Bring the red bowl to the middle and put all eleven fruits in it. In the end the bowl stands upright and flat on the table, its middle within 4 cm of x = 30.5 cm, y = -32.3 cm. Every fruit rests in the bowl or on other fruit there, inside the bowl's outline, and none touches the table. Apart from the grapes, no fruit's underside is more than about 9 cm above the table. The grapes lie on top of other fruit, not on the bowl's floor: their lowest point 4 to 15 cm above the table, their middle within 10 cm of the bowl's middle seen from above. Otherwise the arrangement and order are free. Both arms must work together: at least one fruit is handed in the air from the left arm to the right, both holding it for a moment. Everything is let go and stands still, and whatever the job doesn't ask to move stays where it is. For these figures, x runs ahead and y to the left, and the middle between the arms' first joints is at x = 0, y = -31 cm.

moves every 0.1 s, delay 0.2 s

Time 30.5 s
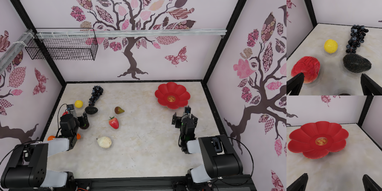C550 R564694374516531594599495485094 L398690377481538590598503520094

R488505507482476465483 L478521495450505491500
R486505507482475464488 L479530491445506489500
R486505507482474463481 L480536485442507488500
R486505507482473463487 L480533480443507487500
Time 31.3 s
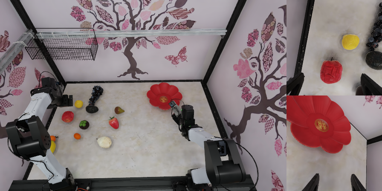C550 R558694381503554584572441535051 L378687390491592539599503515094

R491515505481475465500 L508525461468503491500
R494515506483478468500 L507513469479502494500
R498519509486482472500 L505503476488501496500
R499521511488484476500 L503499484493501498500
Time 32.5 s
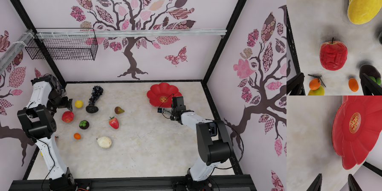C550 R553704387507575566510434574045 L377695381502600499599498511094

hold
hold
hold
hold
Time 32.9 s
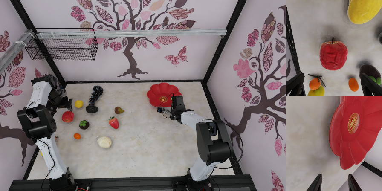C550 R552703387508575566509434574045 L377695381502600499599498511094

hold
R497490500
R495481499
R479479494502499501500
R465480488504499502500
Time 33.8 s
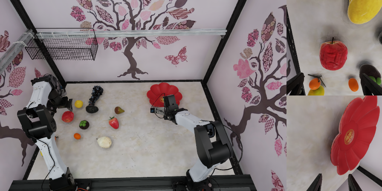C550 R539699385504574567504433574045 L377695381502600499599498511094

R505515509502505502500
R506508506502504502500
R505499504503504503500
R506498503503504503500
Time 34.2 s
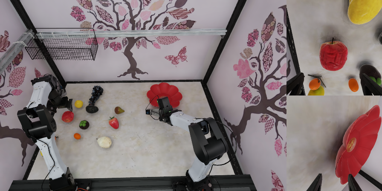C550 R534703386504574567504433574045 L377695382502600499599498511094

R506499502502504502500
R506499502502503502500
R506500501502503502500
R505501500
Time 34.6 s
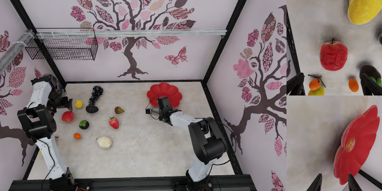C550 R534703387504573568505431573045 L377695382502600499599498511094

R502501499
hold
R500498500
R500498500
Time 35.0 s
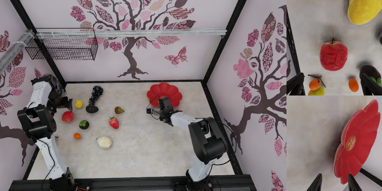C550 R535703387505572569508431572045 L377695382502600499599498511094

hold
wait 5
R501504506 L500509500
R502509512 L500518500
R502514517 L500532498
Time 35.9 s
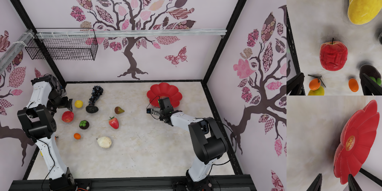C550 R535703387505572569508431572045 L377695382502600499599498511094

R500519521 L501540498
R497519522 L500537501
R495516523 L498530505
R494509518 L498523507503501501500
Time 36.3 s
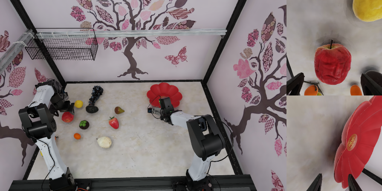C550 R538707390507572569509431572045 L378706380503600496599497511094

R493505513 L499522505
R494503509501498501493 L500515502501500501493
R494502508500498501493 L500510500500500500493
R494503507500498500486 L501505500500500500486
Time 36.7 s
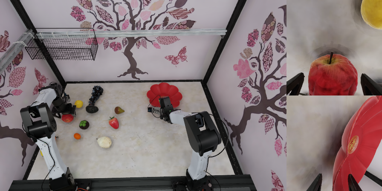C550 R538710393507572569509431571043 L377713381502600499599498511092

R495503505500498500486 L501503499500500500486
R497504502499498500486 L501503498500500500486
R498503500499499500486 L501503497499501500486
R498501500499499500487 L502502497499501500486
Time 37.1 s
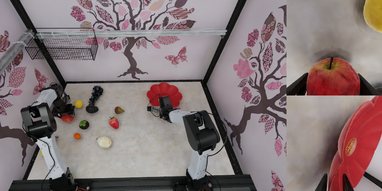C550 R537710395506571570509430571024 L377714382502600500599498511074

R499500500500500500490 L502501497499500500486
R500500500500500500492 L502500497499500500486
R500500500500500500494 L502500497499500499486
R500500500500500500495 L501500497499500499493
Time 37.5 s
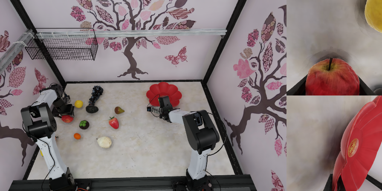C550 R536710395505572569508431571008 L377714382502600500599498511065

R500499500500500500495 L501500498499500500493
L501500497499500500493
L501500497
L501500498
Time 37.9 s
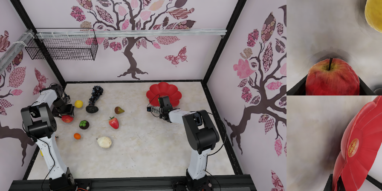C550 R536710395505572569508431572008 L377714382502600500599498511065

L501500498
L501500498
L501500498
L501500498
L501500498
L500500498
L500500498
L501500498
L501500498
L501500498
R500490499 L500489498
R500479499500499500493 L500477498
R494470485500493500493 L502456499
R488463470501487500493 L503436505503500501490
R479469450502481501493 L523431504508500492490
R472484434501476500493 L545435496509499482490
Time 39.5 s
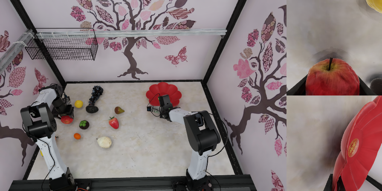C550 R536707393504573568506432573008 L378710378504600493599497511065

R466501424499472499493 L568449486509498473490
R465506424498471499493 L582459485509498468490
R467503427500471500493 L588468485509498465490
R467500429501472501493 L588469490511497464490
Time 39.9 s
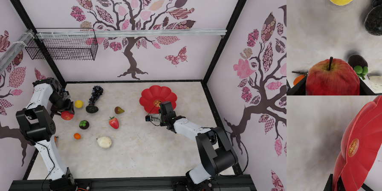C550 R528701374488572568490431572008 L390695374519598495598482511065

R467500428501472501493 L587469494513496463490
R468503427500472501493 L587466498515495463490
R473507433499475500493 L587464501516495463490
R478512439498477499493 L587462502517494462490
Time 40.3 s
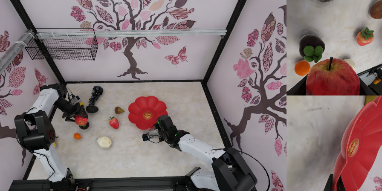C550 R517700351468571562470430565008 L416690363550586494586451514065

R488522459498486499493 L586461502517494461490
R495530476498493499493 L586459502516494460490
R500530490 L586456504517495459490
R498523497 L585453505517495458490
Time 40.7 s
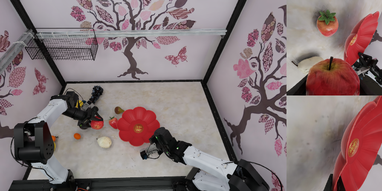C550 R510703334455572553456431557008 L442686354575566500565426516065

R495509501503500504493 L580453511517496462490
R496503502503500504493 L578452515518496464490
R497501501503500503528 L572455516517498470490
R498501500502500502528 L567456514517499475490
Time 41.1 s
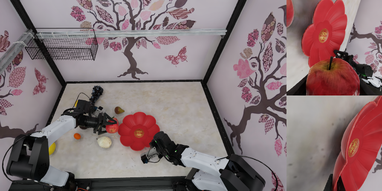C550 R510710332456574551454433558008 L463685349589544507543411519065

R503494494501500502520 L551455514517499480490
R510489487 L532459518516498485490
R517476480 L514464520514497489490
R523470475498500498500 L506470519513497491490
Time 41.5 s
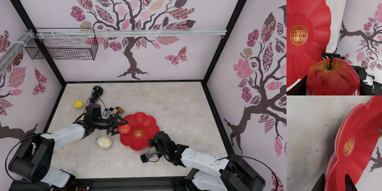C550 R509707333453571553456429555034 L479682348595530507529406516065

R522469481490502501500 L505475515512498493490
R518470490482503506500 L504477513512499494490
R513475500472504513500 L504479512511499495490
R507479504466503519500 L503481510511500495490
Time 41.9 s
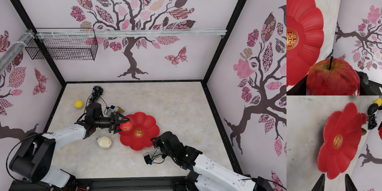C550 R513692330448565555461424553034 L481679350596526510524404515065

R494478504462501525500 L503483509510500496490
R484475503462499529500 L502485508508500497490
R475473502463499531512 L502488506506500498490
R471474502464500532512 L501491505505500498490
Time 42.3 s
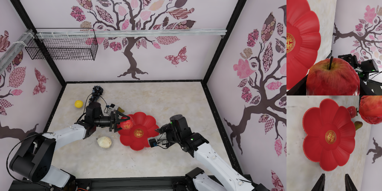C550 R517683338442569543480436574034 L482677351597523511522403510065

R466473502465501533525 L500495503
R464474505465502532519
R461474510465504532529
R459472515466505532519
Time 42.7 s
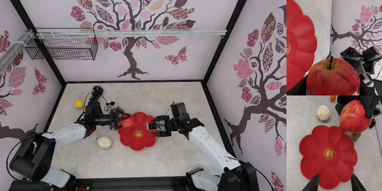C550 R510677342426562526495456590055 L482674352597520513520402505065

R462473514471504529520
R467474511476503525510
R477478505484501518506
R486483501491499512500
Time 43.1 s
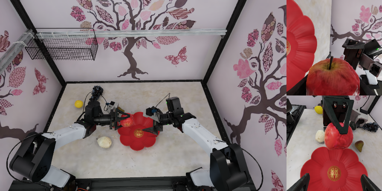C550 R499673348411544514511490599090 L482674353597520513520402505065

R493489498494499507500
R495495496496498504500
R496498495496498502500
R496499495497497502500
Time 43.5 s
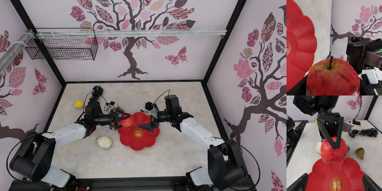C550 R495668350407535513514499599093 L482674353597520513520402505064

R497500495497498501500
R499500497
hold
hold
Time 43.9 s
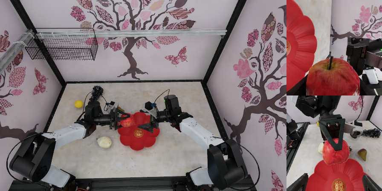C550 R494668349406534511512502599093 L482674353597520513520402505064

hold
hold
R491503502
R482506503
R470511506
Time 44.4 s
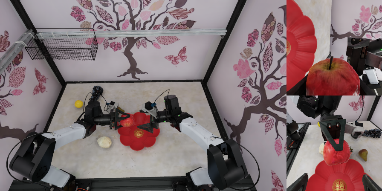C550 R494668349406533510512503599093 L482674353597520513520402505064

R464512512502502500500
R466510516503504500500
R470505518504505501500
R476501517505506501500
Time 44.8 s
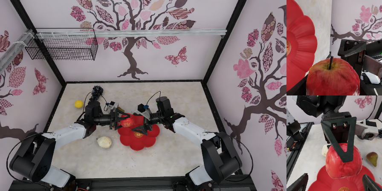C550 R486672347406534505507506600093 L482674353597520513520402505064

R479499516505506501500
R487498514505506501500
R494498513504505501500
R498497511504505501495
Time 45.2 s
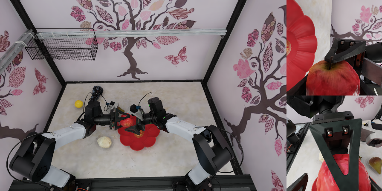C550 R476675349406534505508506600093 L482674353597520513520402505064

R499498510504504500495
R500499509503504500491
R500500508503504500491
R500499507502503500491
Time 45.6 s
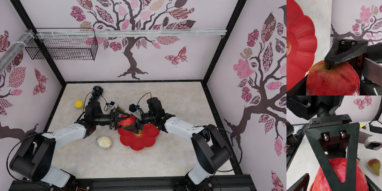C550 R475675350406534507509505599087 L482674353597520513520402505064

R500500505502502500491
R500501502501501499491
R500501501500500500491
R501500500500500500491
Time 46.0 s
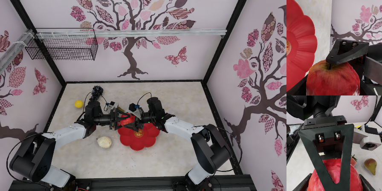C550 R475675352406533510512503599073 L482674353597520513520402505064

R501500501500500500491
R501500501500500500491
R501500501500500500491
R501500500500500500491
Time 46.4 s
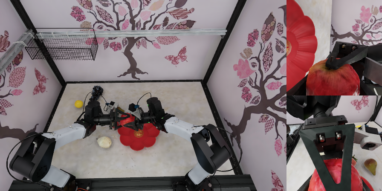C550 R475675352406533510512503599064 L482674353597520513520402505064

R500500500500500500491
R500500500500500500495
R500500500500500500495
R500500500500500500495
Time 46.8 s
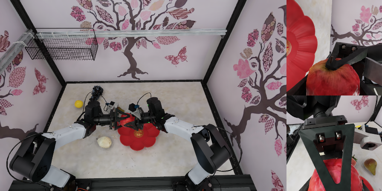C550 R475675352406533510512502599061 L482674353597520513520402505064

R500500500500500500506
hold
hold
L500500500500500500527
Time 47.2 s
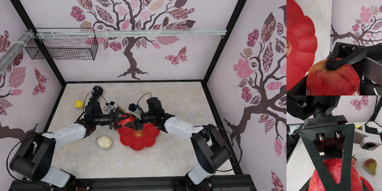C550 R475675352406533510512502599061 L482674353597520513520402505064

L500500499499500500527
L500500500500500500518
hold
hold
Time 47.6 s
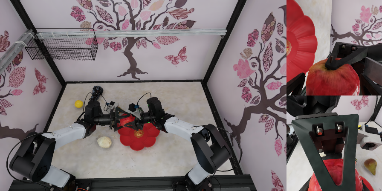C550 R475675352406534510512503599061 L482674353597520513520402505090

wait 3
L490497498
L479495497
R509502499499501496500 L460492495
R518504498499503493500 L446488492
R530517497497506485500 L438497492499503510500
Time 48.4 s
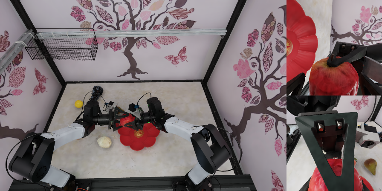C550 R475675352406534510512503599061 L480674353597520513520402506090

R539525497497508479500 L438507492497506521500
R545541495495511472500 L440517496495509532500
R549555494493512466500 L436532493492510540500
R544561493493511468500 L427544493488510548500
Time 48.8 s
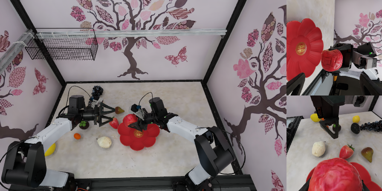C550 R482680352412546515518503598061 L461668358594528518528404500090

R540562493494509472500 L420547492487510553500
R529557493495506481500 L419545488487511554496
R521556492495503487500 L424543482486511552500
R513546493497501493500 L426540484487510551500
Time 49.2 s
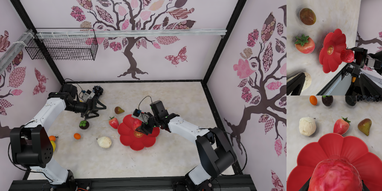C550 R492694353429568521529501596062 L442675366577562515563422500090

R508533497500500497500 L424536491488509550500
R504517500 L429537495489507548500
R503508500 L434539496490505546500
R503505499501500500517 L452539492491504537500
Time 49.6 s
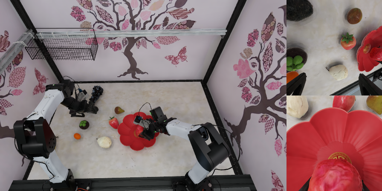C550 R496708351436574519531503595062 L422685368541591507591459496087

R504506497500500499517 L466536492493503529500
R510497493499500499511 L480526490494502518500
R515488491 L488517491495501512500
R524469488 L491510492495500508500
